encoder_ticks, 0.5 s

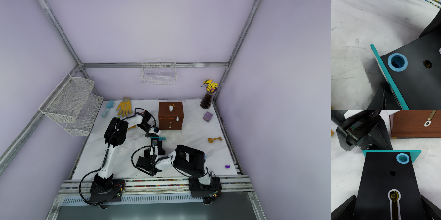R joints 75 113 57 -17 54 69, 220 11 33, 82 -4 -58, -5 -100 1, 94. L joints -26 138 98 -55 52 97, 327 -1 16, -39 -69 -60, -86 50 -2, 1. Camera -109 -49 904, 63 -2 -78, -3 -100 0
2904,3330,2701,1849,2663,2830,94,1758,3615,3161,1421,2641,3156,1

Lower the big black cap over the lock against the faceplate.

2905,3327,2695,1850,2656,2833,96,1758,3615,3161,1420,2641,3156,2
